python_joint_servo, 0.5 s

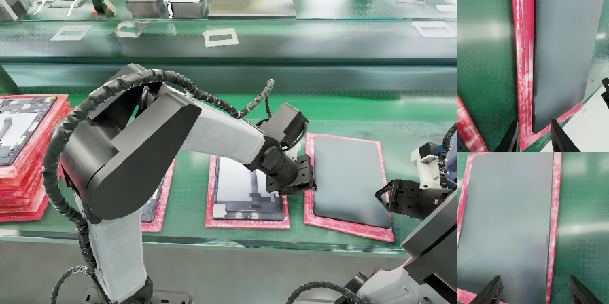R joints -50 81 38 -32 -33 -37, 235 -327 54, 56 19 -81, -7 -96 -27, 66. L joints -43 106 59 -11 24 -46, 262 -146 40, 7 -61 -79, -9 -79 61, 35. Camera -79 -8 573, 64 7 -76, 6 -100 -3
right.servo_j([-0.872, 1.417, 0.669, -0.560, -0.584, -0.644])
right.gripper.move(0.066)
left.servo_j([-0.751, 1.856, 1.023, -0.194, 0.412, -0.801])
left.gripper.move(0.035)

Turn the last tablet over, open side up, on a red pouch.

right.servo_j([-0.875, 1.422, 0.668, -0.567, -0.606, -0.658])
right.gripper.move(0.065)
left.servo_j([-0.753, 1.847, 1.025, -0.177, 0.436, -0.805])
